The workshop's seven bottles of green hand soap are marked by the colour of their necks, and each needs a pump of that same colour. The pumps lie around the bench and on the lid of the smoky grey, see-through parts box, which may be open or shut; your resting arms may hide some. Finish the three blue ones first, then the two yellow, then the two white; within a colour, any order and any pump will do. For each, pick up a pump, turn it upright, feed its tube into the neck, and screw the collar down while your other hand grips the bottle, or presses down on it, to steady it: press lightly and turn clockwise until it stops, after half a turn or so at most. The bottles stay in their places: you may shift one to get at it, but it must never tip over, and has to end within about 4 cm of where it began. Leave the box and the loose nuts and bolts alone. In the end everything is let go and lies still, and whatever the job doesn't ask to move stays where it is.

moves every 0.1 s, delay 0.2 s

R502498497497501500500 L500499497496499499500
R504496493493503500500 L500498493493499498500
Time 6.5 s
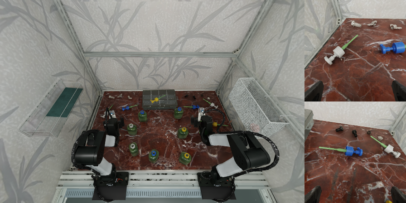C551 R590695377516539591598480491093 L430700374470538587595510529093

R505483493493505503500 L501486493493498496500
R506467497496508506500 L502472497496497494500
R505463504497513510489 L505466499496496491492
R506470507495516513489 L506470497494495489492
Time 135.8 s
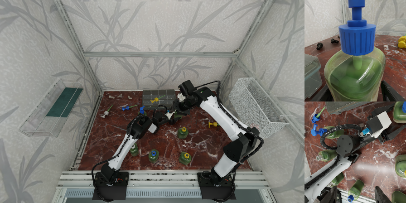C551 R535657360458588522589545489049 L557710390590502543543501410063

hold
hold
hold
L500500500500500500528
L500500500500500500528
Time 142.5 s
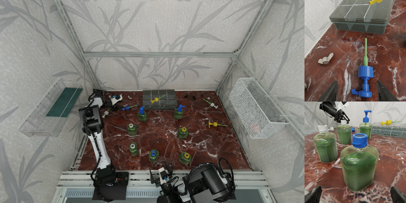C551 R510705293457508590590501543091 L443703408575551542538518409051

L510500495498503494500
L511501495498503494500
L512503495497504494500
L512501495498504494500
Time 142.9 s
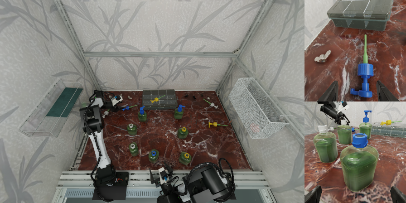C551 R510705293457508590590501543091 L443705408576551541538517409051

L511498495498503494500
L511495493498503494500
L511494493498503494500
L512494493498503494500
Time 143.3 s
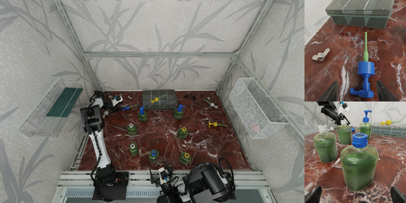C551 R510705293457508590590501543091 L443707409576551540538516409051

L511494493498503494500
L509495494499502495500
L508496495499502496500
L506497497
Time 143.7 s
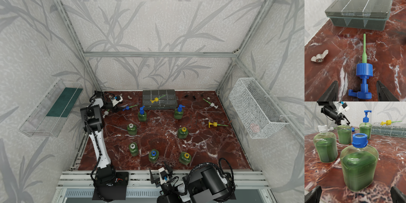C551 R510705293457508590590501543091 L444706408577550539537515408051

L503499497
hold
hold
hold
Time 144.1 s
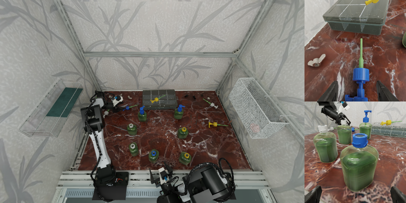C551 R510705293457508590590501543091 L446705407580547538536513408051

hold
L504508501499501501500
L509515503498502500500
L509516503498502500500
L509520504497502500500
L507517505
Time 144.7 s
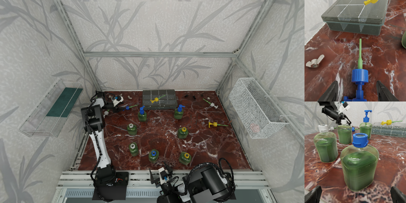C551 R510705293457508590590501543091 L448707407580547536535511407051

L505514507499501501500
L505512507
L503510507500501501500
L502509507
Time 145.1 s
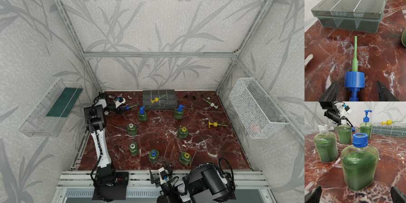C551 R510705293457508590590501543091 L450712407581548533533509406051

L502509507
L502510506499501501500
L503511506
L503511506
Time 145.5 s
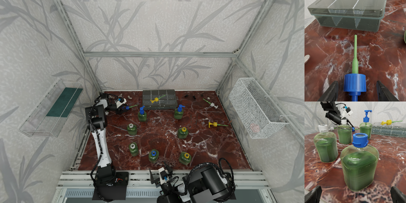C551 R510705293457508590590501543091 L451714408582548532532508406051

L502509503
L501506503
L500505503
L499505503
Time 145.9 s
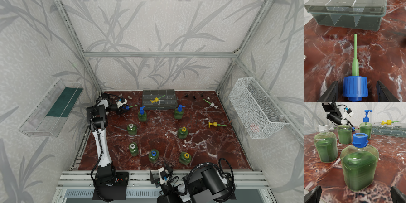C551 R510705293457508590590501543091 L452715408582548531531508405051

L499505503
L499505503
L499504503
L499503503
L499501503
L499500502
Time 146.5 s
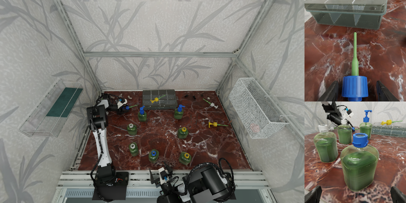C551 R510705293457508590590501543091 L452716408582548531531507405051

hold
hold
hold
hold
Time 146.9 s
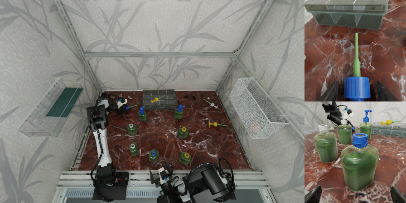C551 R510705293457508590590501543091 L452716409582548531531508405051

hold
hold
L500500500500500500460
L500500500500500500460
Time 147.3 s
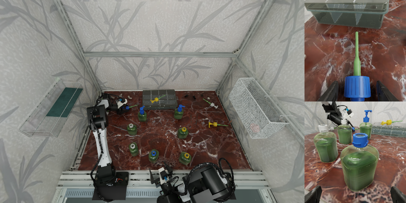C551 R510705293457508590590501543091 L452717409582549531531508405051

L500500500500500500467
L500500500500500500469
L500500500500500500469
L500500500500500500469
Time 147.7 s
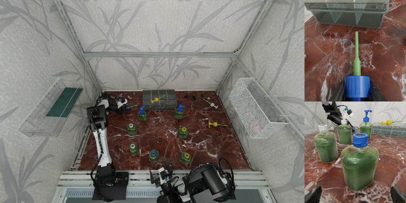C551 R510705293457508590590501543091 L452717409582549531531508405032

L496488494497500500490
L492476489494499500490
L494463484488498500490
L498451481484498500490
L503437483482496500490
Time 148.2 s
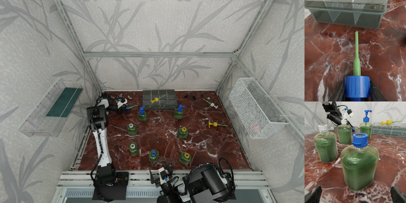C551 R510705293457508590590501543091 L452716407582550529532503405032

L508427485481494500490
L515432482479492500490
L521443477476492500490
L526451473474490500490
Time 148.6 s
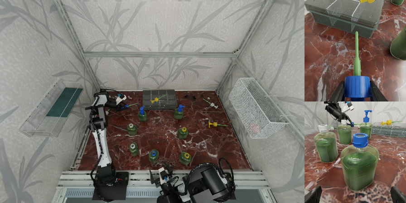C551 R510705293457508590590501543091 L452702405580555523536485408032

L526455473474488501490
L524453472475486502490
L523452470476485502490
L523455468475484503490
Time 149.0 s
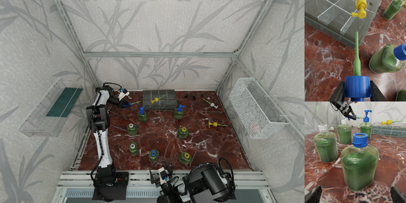C551 R510705293457508590590501543091 L462691399578560515544464418032

L523459466475483503490
L524464464475482503490
L523466463475482503490
L523467463476482504490
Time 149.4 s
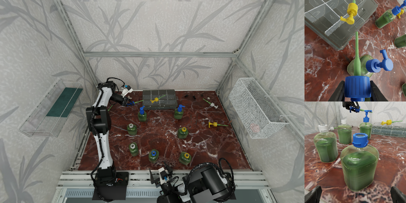C551 R510705293457508590590501543091 L470681391575565511555448435032

L522469463477481505490
L521473460476481505490
L520475459477481505490
L519478458477480506490
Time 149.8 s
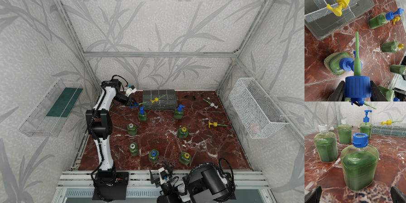C551 R510705293457508590590501543091 L479673381571570507566438458032

L518480457477480506490
L518482455477480507490
L517482455478479507490
L515484453478479507490
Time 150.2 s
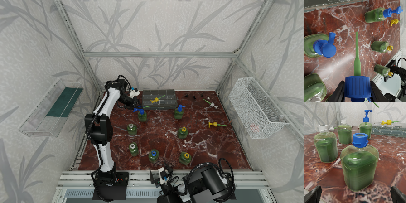C551 R510705293457508590590501543091 L487668369566575502574435484032

L514485452478479507490
L507488465484484506490
L506490465484484506490
L506492462483483507490
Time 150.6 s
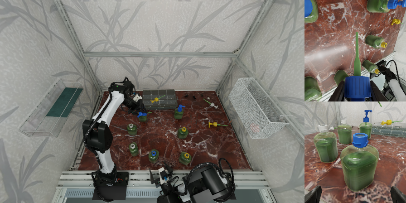C551 R510705293457508590590501543091 L494665358562578497578438506032

L503493465486486506490
L505490461485486506490
L504489459484484507490
L502492464486486507490
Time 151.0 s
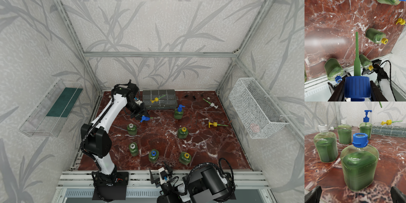C551 R510705293457508590590501543091 L498663348559580492579445526032

L503491460485486507490
L503490458484484508490
L500493464486487507490
L501489460485486507490
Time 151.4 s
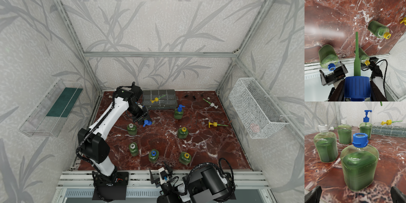C551 R510705293457508590590501543091 L502661338555582488578454543032

L501488459484485508490
L499490466487487507490
L500490462484487508490
L499491461482485509490
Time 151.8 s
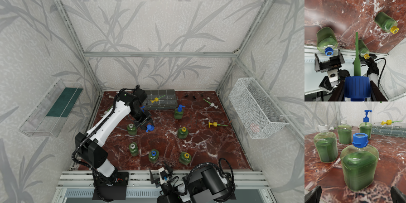C551 R510705293457508590590501543091 L505658329553583483575463555032

L502494459480485510490
L504494459480486510490
L504496466484487507490
L505498472488488505490
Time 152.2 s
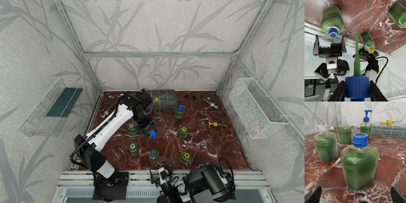C551 R510705293457508590590501543091 L509657317548584474571481568032

L502506478491492503490
L500512485494495502490
L498515490496497501490
L498512493497498500490
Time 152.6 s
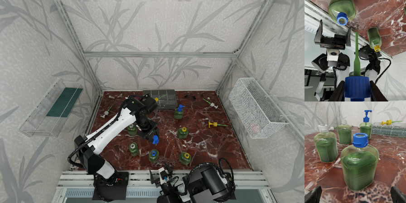C551 R510705293457508590590501543091 L510660311545584469566492575032

L497508492498499500490
L495504492498499500490
L494504490497499501490
L493504490497499501490
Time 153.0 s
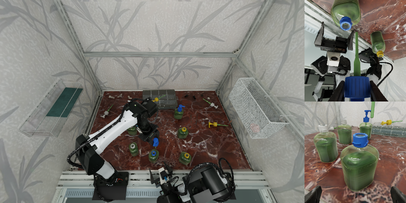C551 R510705293457508590590501543091 L511665310544584468565495576032

L492504489496499501490
L492504489496499501490
L493501490497500501490
L494498491
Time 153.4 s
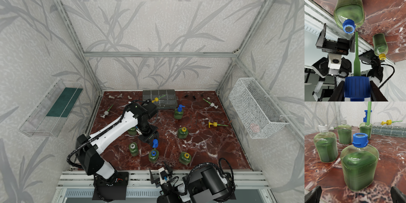C551 R510705293457508590590501543091 L510667309542584466565498576032

L495497492
L495497492
L495497492
L495497492
L495497493
L497497495
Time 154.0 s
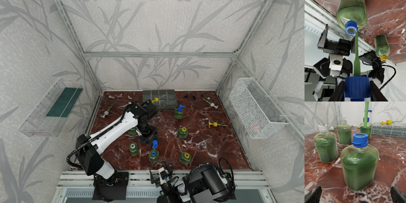C551 R510705293457508590590501543091 L509668309542584465565499576032

L498498496
L498500498
hold
hold
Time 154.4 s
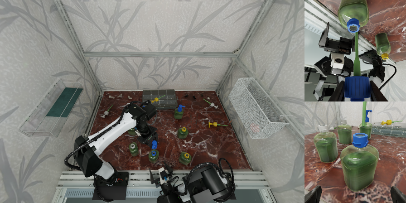C551 R510705293457508590590501543091 L509667308543583465565498576032

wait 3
L501503500499500501490
L502506499498501502490
L502506499
L502509500497500503490
L503511501496500503490
L503512502496500504490
L504513502496500504490
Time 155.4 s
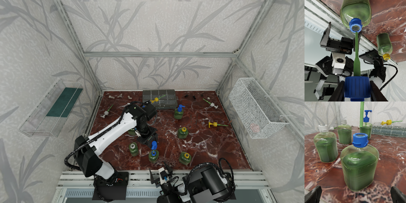C551 R510705293457508590590501543091 L508667307542583464565500576032

L504513503496500504490
L504512503497500504490
L504512503496500504490
L504513503496500504490
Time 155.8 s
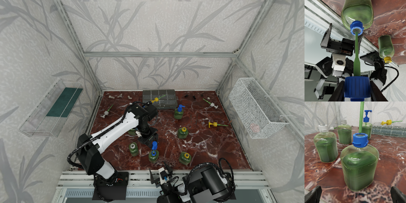C551 R510705293457508590590501543091 L509670307540583461565504576032

L504512503497500503490
L503509503498500503490
L503507502
L503506502
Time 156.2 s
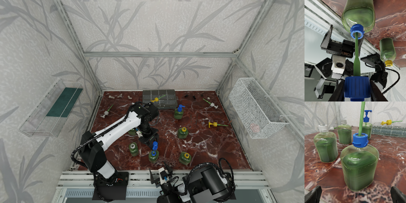C551 R510705293457508590590501543091 L509672308538583459565507575032

L503506502
L503506502
L502505502
L502502502
L501500502
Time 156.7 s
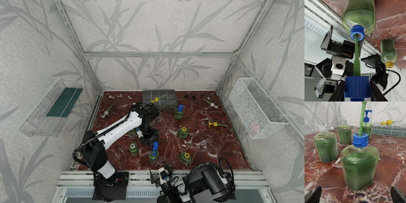C551 R510705293457508590590501543091 L510673308537583458565509575032

hold
hold
hold
hold
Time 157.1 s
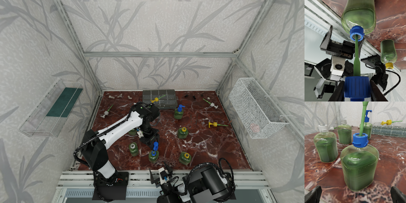C551 R510705293457508590590501543091 L510674308537583458565510575032

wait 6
L499503500500500499490
L498506499501500497490
L498507499501500497490
L496509497502500496490
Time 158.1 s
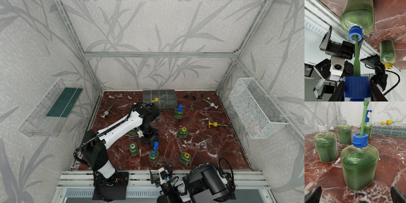C551 R510705293457508590590501543091 L510674308537583459565509575032

L497506496503500495490
L496504496503500494490
L497503497504500494490
L497504498504500493490
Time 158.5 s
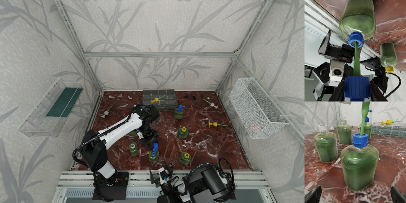C551 R510705293457508590590501543091 L509678307538583459565507576032

L497504498503500494490
R499500503500501500500 L497505498503500494490
R498500505500502500500 L499505499502501494490
R497501506 L498504498502501494490
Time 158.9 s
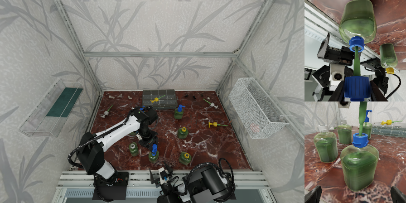C551 R510706293457508590590501543091 L509680307540583462565504576032

R495501508500503500500 L499504499502501495490
R494500509499504501500 L500504498501501495490
R492499508499504503500 L500504498501501495490
R493499508499503503500 L499505497501501496490
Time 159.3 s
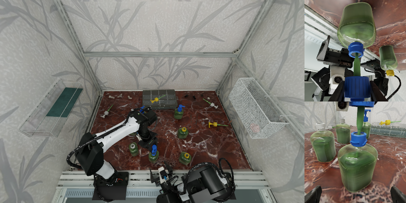C551 R510706295459508591591499541091 L508682307541583463565502576032

R494500509499503503500 L499506497500500496490
R494499508499503503500 L499505498500500496490
R493498508499503503500 L500505498500500496490
R492498508499503503500 L500505498501500496490
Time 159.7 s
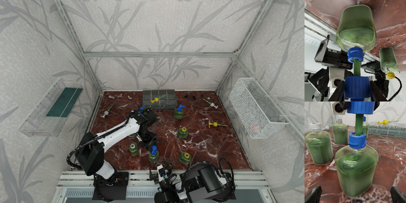C551 R509707297462508592592499538091 L508685307541583463565502576032

R493499508499503503500 L500505497500501496490
R493499508499503503500 L499506497500501496490
R492499508499503503500 L500506498500501496490
R492499508499503503500 L500507498500500497490
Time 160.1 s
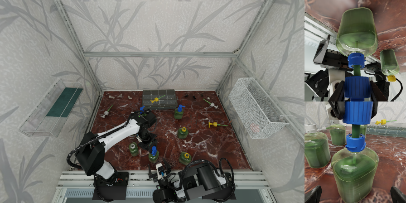C551 R508707300465508593594500535091 L508687307541583463565502576032

R493500509499504502500 L500507498500500497490
R494500509499504502500 L499508498500500497490
R494500508499503502500 L500508498500501497490
R496501509499503502500 L500509498
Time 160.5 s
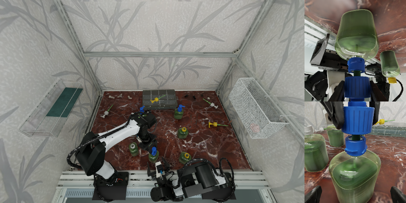C551 R506707302468508594595501532091 L508689307542583463565501576032

R496502509499503502500 L500509499
R495501509499503503500 L500510498
R494500506499502503500 L500511499
R495499504499502503500 L500512499
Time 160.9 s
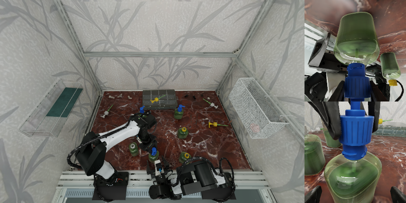C551 R506708305471508595596501529091 L508691307542583463565500576032

R495499502 L500511499
R496498502 L500508499
R497498502 L500505499
R497498502 L499504499
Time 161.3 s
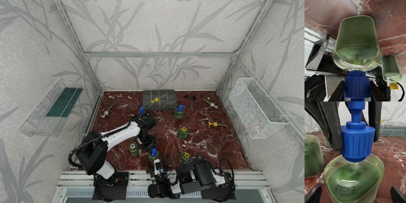C551 R506708305472508596596501528091 L508694307542583463565501576032

R497498501 L499504498
R498498501 L499503498
hold
hold
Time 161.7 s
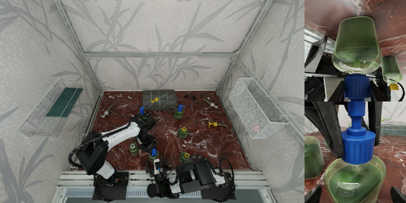C551 R505708306473508596596503527092 L508694307543582463565500576032

R500500500 L500500500
L500500500500500500490
hold
hold
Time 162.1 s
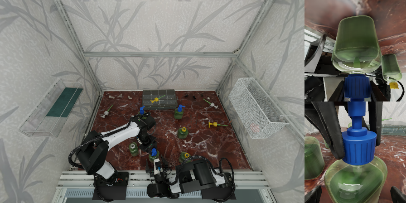C551 R505708306473508596596504527092 L509694307544581462566499576032

L500500500500500500529
L500500500500500500529
L500500500500500500526
hold
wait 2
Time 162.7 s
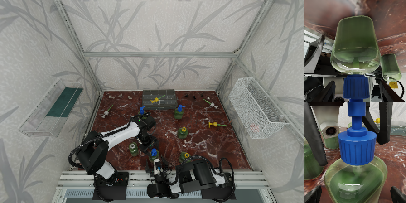C551 R505708306473508596596504527092 L509694307545581463566499575059

hold
R501499500 L491490499498502502500
R501499501 L482481498497503503500
R502499501 L476470503498504504500
R502499501 L475464506501504504500
R503500501 L478460508506507503500
R503500501 L481459509511510502500
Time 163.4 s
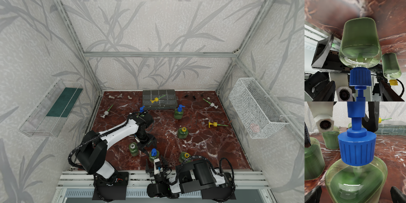C551 R505707306473508596596505527092 L504688309543582461567501575059

R503500501 L488461511517512500500
R503500501 L493465513522512499500
R503500501 L496472510524513499500
R503500501 L498477509525514500500
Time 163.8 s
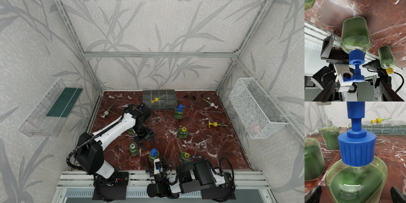C551 R505707306473508596596505527092 L502678314541586469573491568059

L500481505525515501500
L501483504526515501500
L501485504526515501500
L503485505527516500500
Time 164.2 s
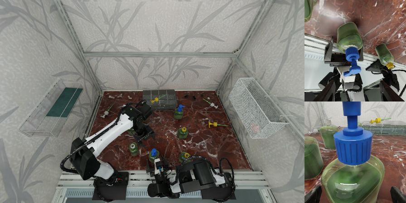C551 R506708306473508596596504527092 L502674314537591479581480556059

L505486507528515500500
L506486507528515499500
L507487508528515499500
L507488508528515499500
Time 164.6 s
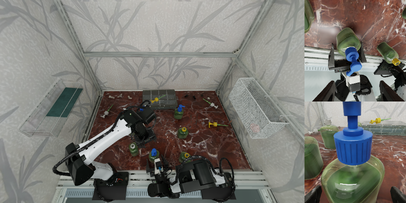C551 R506708306473508596596503527092 L503670312533594495590470533059

L508490508528515500500
L509490508529515500500
L509491508529515500500
L510492509528515500500
